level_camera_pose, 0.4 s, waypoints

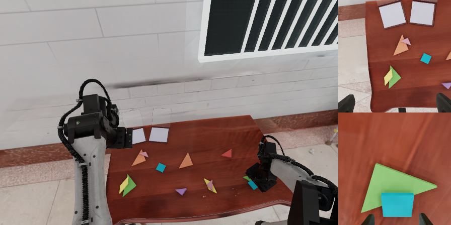R 373 789 327, 9 99 13, 49 7 -87, 49. L -203 516 368, -1 89 46, 100 0 2, 94. Camera 824, -2 71 70, 100 2 0
R593697332509599513549507413049 L449629342499589546600500502094

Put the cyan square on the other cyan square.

R593701332508599512549506413050
